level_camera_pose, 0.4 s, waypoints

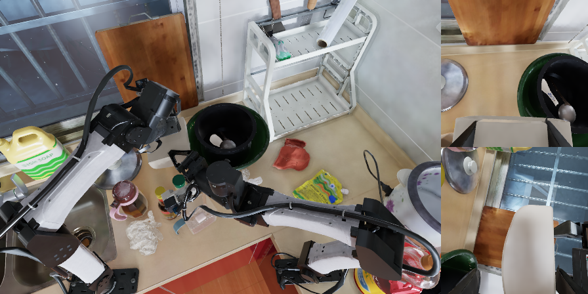R -122 605 357, -76 17 63, -21 -98 0, 73. L -171 563 458, -3 71 70, 96 -17 22, 60. Camera 875, -1 83 55, 100 1 0
R470651339424517563479402500073 L457641365497571570596483522060

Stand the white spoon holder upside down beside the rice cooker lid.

R466650342423515562480402499073 L457641365497571570596483522050
